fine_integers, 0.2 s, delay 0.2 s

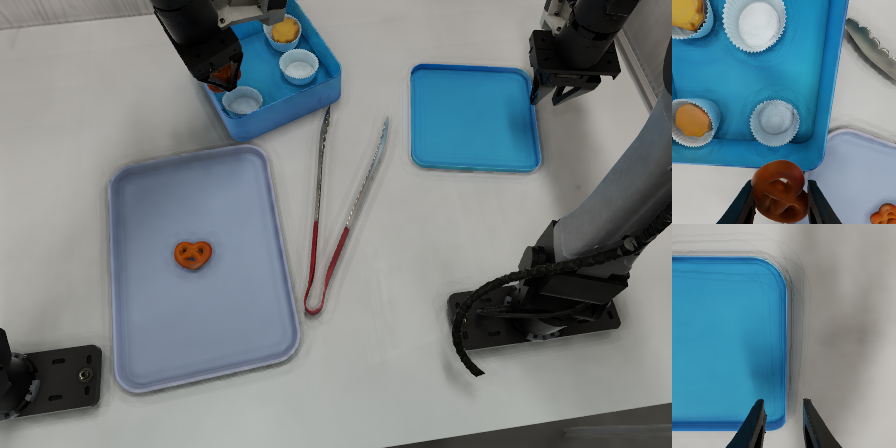R 284 -405 57, 0 1 -100, -19 -98 -1, 28. L 344 33 108, 8 -13 -99, -92 -40 -3, 38. Camera -100 -52 597, 40 -6 -92, -14 -99 0
28427,-40506,5719,-31187,3013,25,2814,34378,3329,10815,25643,-16890,2191,3754

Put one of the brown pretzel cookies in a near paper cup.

28430,-40502,5714,-31186,3009,29,2850,36109,2140,8819,25433,-16996,1827,0
